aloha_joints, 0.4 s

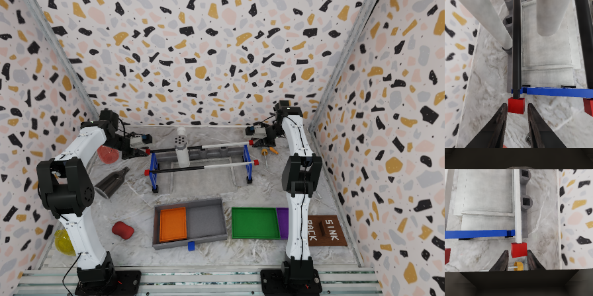R joints -2 143 143 -79 -36 -99, 519 -219 140, 17 58 -79, 95 10 28, 31. L joints 5 118 100 -56 34 89, 462 250 148, 29 -54 -79, -95 -10 -28, 31. Camera -128 -58 873, 64 -2 -77, -1 -100 1
[0.094, 2.054, 1.748, -0.972, 0.594, 1.548, 0.33, -0.027, 2.496, 2.497, -1.381, -0.629, -1.729, 0.34]

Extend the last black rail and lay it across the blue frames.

[0.094, 2.054, 1.748, -0.971, 0.594, 1.548, 0.32, -0.028, 2.483, 2.493, -1.379, -0.632, -1.731, 0.32]
